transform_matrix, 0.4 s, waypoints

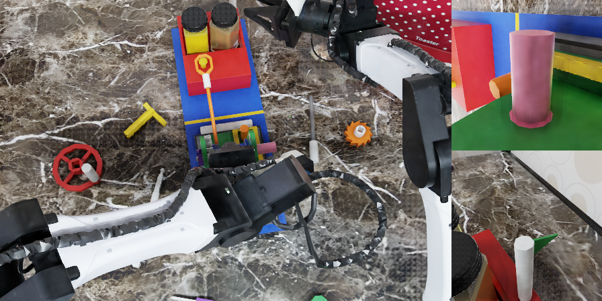R 561 -52 100, 42 87 -26, 90 -43 0, 35. L 288 -7 80, 73 6 -68, -68 -11 -73, 25. Camera 1 -2 853, 36 1 -93, 0 -100 -1
right matrix: 0.113 0.901 0.418 0.561 0.235 -0.433 0.870 -0.052 0.966 0.000 -0.260 0.100; gripper: 0.035
left matrix: 0.115 -0.675 0.728 0.288 -0.992 -0.110 0.055 -0.007 0.042 -0.729 -0.683 0.080; gripper: 0.025

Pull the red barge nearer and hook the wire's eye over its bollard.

right matrix: 0.080 0.900 0.429 0.580 0.160 -0.437 0.885 -0.013 0.984 -0.002 -0.179 0.088; gripper: 0.026
left matrix: 0.116 -0.675 0.728 0.288 -0.992 -0.110 0.055 -0.007 0.043 -0.729 -0.683 0.080; gripper: 0.022
